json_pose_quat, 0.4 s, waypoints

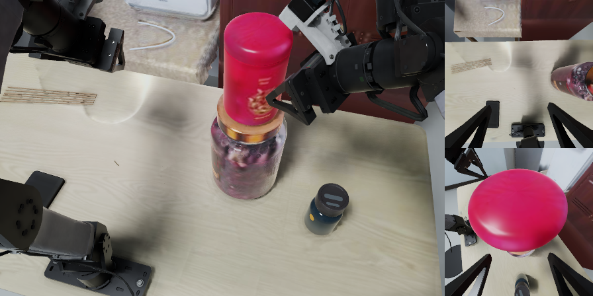R 270 -34 337, 32 70 -64, 90 -43 -2, 92. L 269 296 310, 48 0 -88, 0 -100 0, 92. Camera -125 -28 700, 56 14 -82, 25 -97 0
{"right": {"position": [0.270, -0.034, 0.337], "rotation": [0.231, -0.768, -0.481, -0.354], "gripper": 0.092}, "left": {"position": [0.269, 0.296, 0.310], "rotation": [0.000, -0.969, 0.002, -0.247], "gripper": 0.092}}

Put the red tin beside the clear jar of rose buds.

{"right": {"position": [0.273, -0.029, 0.351], "rotation": [0.238, -0.756, -0.482, -0.374]}}
